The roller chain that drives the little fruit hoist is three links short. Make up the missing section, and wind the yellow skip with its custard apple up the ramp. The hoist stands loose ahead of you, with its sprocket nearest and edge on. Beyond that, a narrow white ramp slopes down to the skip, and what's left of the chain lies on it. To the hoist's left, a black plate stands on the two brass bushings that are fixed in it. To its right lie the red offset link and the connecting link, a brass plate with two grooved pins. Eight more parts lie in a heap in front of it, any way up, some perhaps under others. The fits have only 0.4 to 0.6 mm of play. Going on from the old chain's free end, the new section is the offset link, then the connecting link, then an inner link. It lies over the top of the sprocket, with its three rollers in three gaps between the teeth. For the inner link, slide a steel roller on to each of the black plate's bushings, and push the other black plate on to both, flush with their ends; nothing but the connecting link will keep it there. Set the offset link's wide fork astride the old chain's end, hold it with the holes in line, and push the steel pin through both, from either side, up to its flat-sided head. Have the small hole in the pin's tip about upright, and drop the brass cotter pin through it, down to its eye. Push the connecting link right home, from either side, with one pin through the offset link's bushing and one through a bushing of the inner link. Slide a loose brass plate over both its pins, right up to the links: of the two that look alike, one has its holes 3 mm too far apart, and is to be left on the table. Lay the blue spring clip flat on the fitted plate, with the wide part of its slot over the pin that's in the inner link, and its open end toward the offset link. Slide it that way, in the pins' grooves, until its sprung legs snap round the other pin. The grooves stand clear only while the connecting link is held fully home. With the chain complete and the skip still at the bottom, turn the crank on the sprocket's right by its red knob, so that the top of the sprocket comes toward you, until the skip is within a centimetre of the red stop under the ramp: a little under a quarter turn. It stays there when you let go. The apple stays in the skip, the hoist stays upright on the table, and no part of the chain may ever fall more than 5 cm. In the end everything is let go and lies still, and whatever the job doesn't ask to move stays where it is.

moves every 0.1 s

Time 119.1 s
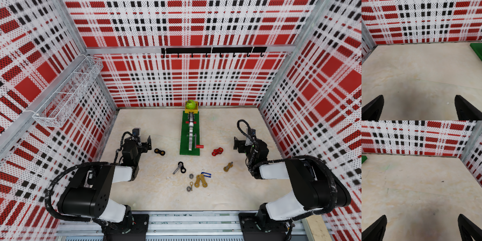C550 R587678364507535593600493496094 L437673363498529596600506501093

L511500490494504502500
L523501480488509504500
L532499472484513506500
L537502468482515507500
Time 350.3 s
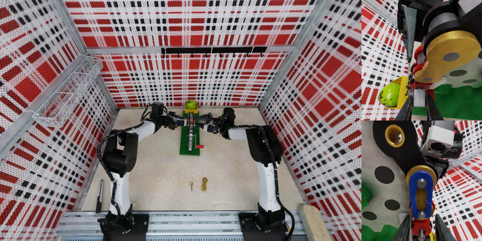C550 R513660380400501508503413550031 L502663385589534531496573432018

L505500500
L505500500
L504501500
L503503500
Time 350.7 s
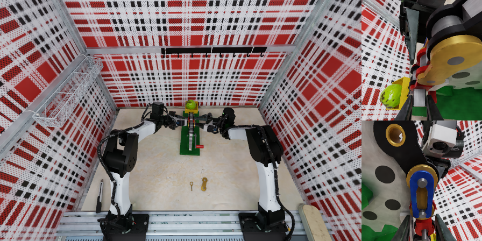C550 R513660380400501508503414550031 L503662385589533532496574433018

L503502499
R513500499 L502502499498501500490
R525500498 L501502499496500500490
R533500493495502498500 L501502499496500500490
R539500487489504498500 L501502499497500500490
R528495479484505497500 L501502499497500500490
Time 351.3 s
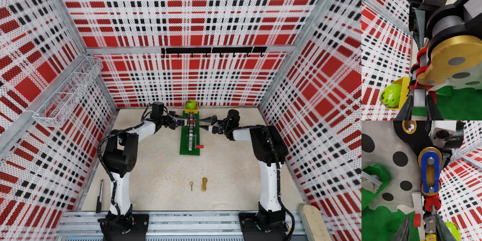C550 R522665379401504512504419558031 L503662385589533532497573432018

R515486476482505497500 L501502499
R507485475480506496500 L501502499
R504490477477508496500 L501502499
R503496477473509495500 L501502499
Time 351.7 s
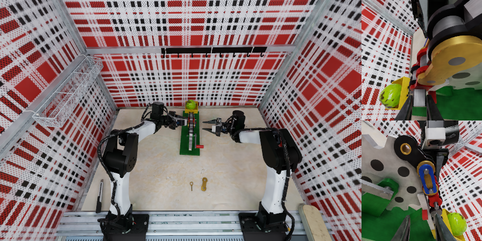C550 R526663373402510517505431572031 L503662385589533532497573432018

R502500477472509495500 L501502499
R502500476471509495500 L501502499
R503499475472509496500 L501502499
R504499475471509496500 L501502499
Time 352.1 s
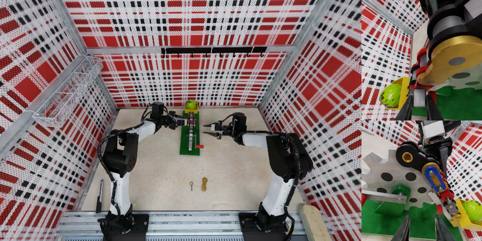C550 R526663367404520522509452587031 L503662385589533532497573432018

R504499474472510496500 L501502499
R503500474471510495500 L501502499
R503501472471510495500 L501502499
R503502473472510495500 L501502499
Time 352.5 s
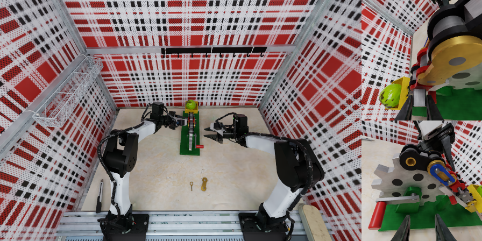C550 R527664362408531524517475595031 L503662385589533532497573432018

R504503471471510495500 L501502499
R503504471471511495500 L501502499
R502504470472512495500 L501502499
R501505468472512494500 L501502499
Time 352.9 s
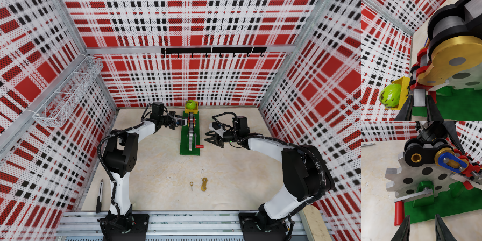C550 R527665355412542524526499597031 L503662385589533532497573432018

R502505469473513494500 L501502499
R502505469474514493500 L501502499
R502507469474515493500 L501502499
R500508468475516492500 L501502499
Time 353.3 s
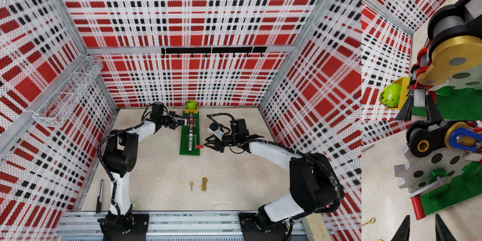C550 R527667347419554523539520590031 L503662385589533532497573432018

R499508468475517492500 L501502499
R499509467477518491500 L501501499
R499510468478519490500 L501502499
R498511468480520489500 L501502499
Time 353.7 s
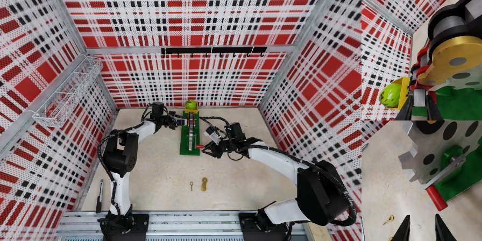C550 R524670339428566521554534577031 L503662385589534532497573431018

R498512469481521487500 L501502499
R497513469483522486500 L501502499
R497514471485524485500 L501502499
R496513472487525484500 L501501499
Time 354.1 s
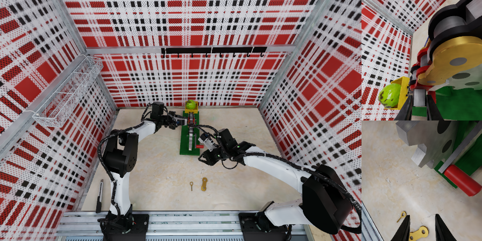C550 R520674330440578519569537563031 L503662385589534532497572431018

R496512474489525483500
R495510477491526483500 L501501499
R494509480492526483500
R495513480492526482500
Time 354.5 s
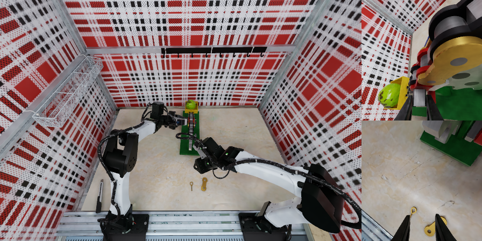C550 R514679319461590520586528542031 L503662385589534531497572431018

R497515478491526481500
R498514477491526481500
R498514476492526481500
R499517476492525481500
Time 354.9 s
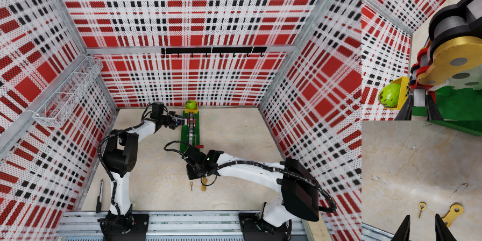C550 R509683312479596517596517524031 L503662385589534531497572431018

R501518477493523482500
R505516482494520485500
R510514489497514489500
R512513494499509493500
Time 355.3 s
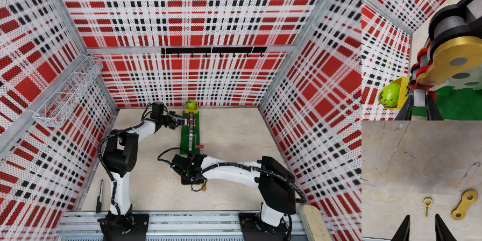C550 R506690306495599512600505506031 L503662385589534531497572430018

R511512498500506495500
R509513498501503496500
R508514497501502496500
R508514497501501496500
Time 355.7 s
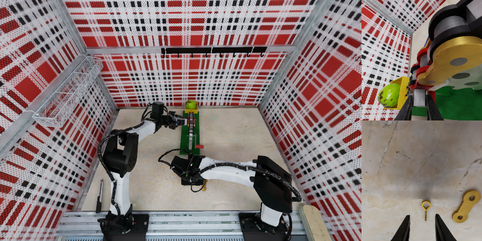C550 R507693306497599512600503501031 L503662385589534531497572430018

R507512498501501497500
R507512498501501497500
R508511498501500497500
R508509498501500497500
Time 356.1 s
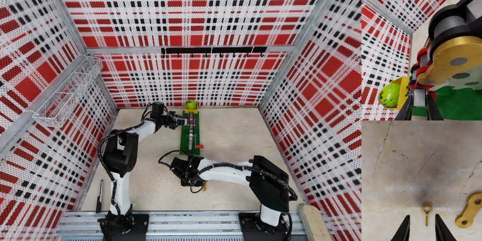C550 R507696306498599512600502500031 L503662385589534531497572430018

R508506498501500497500
R508504499501500497500
R508503498501500497500
R508503498501500497500
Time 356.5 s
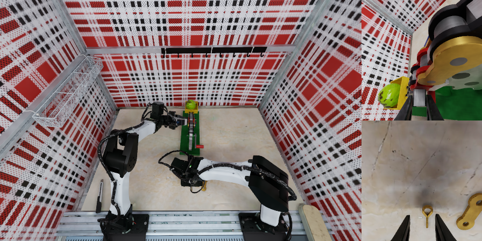C550 R506696306497599512600502500031 L503662385589534531497572430018

R509503498501500497500
R507502498501500497500
R505500499
R502499500
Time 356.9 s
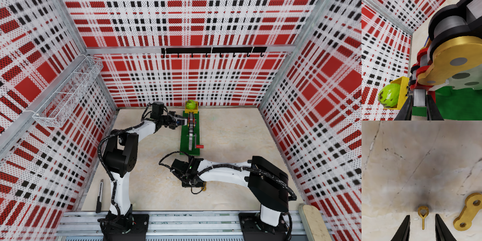C550 R508698305500599513600500500031 L503662385589534531497572430018

R502499500
R502499500
R502499499
R502499499
hold
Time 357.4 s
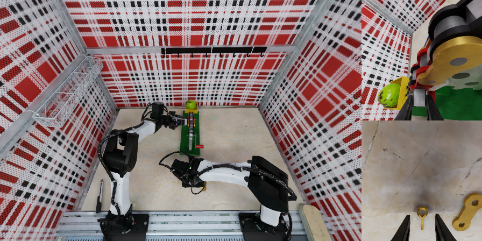C550 R508698305500599513600500500031 L503662385589534531497572430018

hold
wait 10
R499501500
R499504499
R498507499
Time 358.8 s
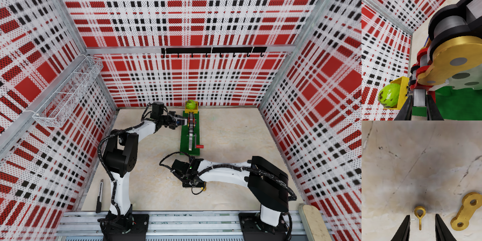C550 R509698305501599513600499500031 L503662385589534531497572430018

R497509499500501501500
R495507500
R495506500
R495506500
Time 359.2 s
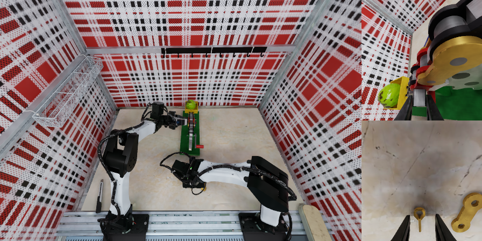C550 R509699305501599513600499499031 L503662385589534531497572430018

R496508500
R497509499
R498510499
R498509499
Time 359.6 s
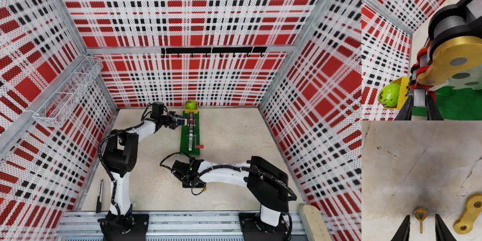C550 R509699305500599513600500499031 L503662385589534531497572430018

R498508499
R498508499
R499508499
R499507499
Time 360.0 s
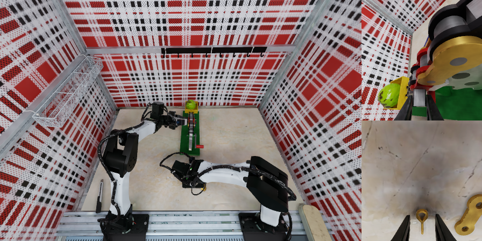C550 R508700305500599513600500499031 L503662385589534531497572430018

R500507499
R500504499
hold
hold
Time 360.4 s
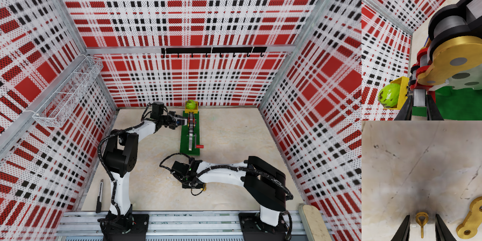C550 R508701305501599513600499499031 L503662385589534531497572430018

hold
R500500500
R500501500
R500501500500500500475
R500501500500500500475
R500501500500500500488
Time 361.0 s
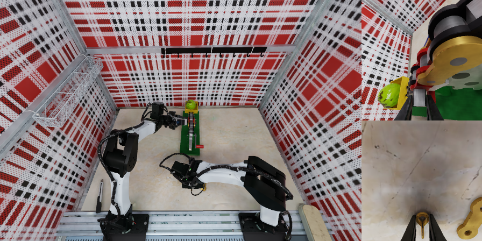C550 R508701305500599513600500499015 L503662385589534531497572430018

R500501500500500500491
R500500500500500500491
R500501500500500500491
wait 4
R501482501
R501463502500499501490
R504453511503497508490
R505446521506495517490
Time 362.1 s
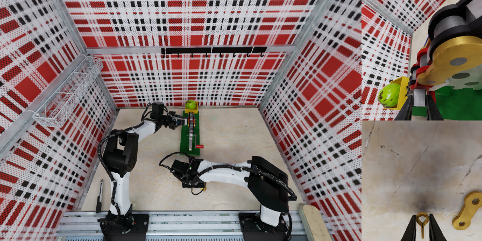C550 R509696305498599513600502501015 L503662385589534531497572430018

R509448528509493523490
R510457532510492525490
R505464532511489526490
R500464532512488528490
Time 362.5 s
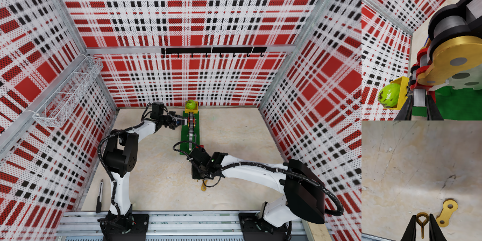C550 R515687312481596518598519503015 L503662385589534531497572430018

R497460534513487529490
R495457535515487530490
R494455536516486530490
R494456536518486529490
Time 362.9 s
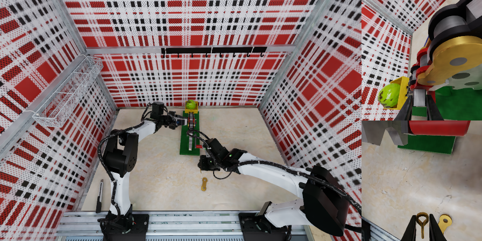C550 R519681322458587524591541511015 L503662385589534531497572430018

R493455536520485528490
R493453537522484528490
R493452538525484527490
R493451539527484526490
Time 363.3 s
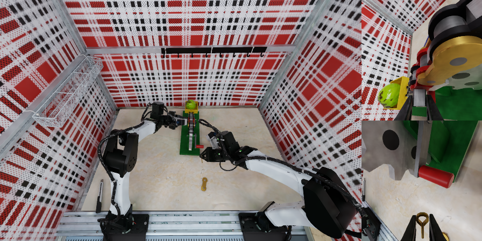C550 R521674334435570530576559526015 L503662385589534531497572430018

R492452538529484524490
R492455538530484521490
R493459538531484519490
R494461538532485517490
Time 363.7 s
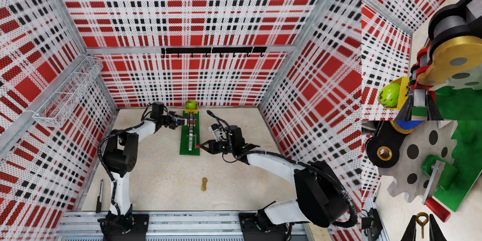C550 R521668344423553534563564543015 L503662385589534531497572430018

R494460538535486515490
R493458539537487514490
R493455540539487513490
R494452542540488513490
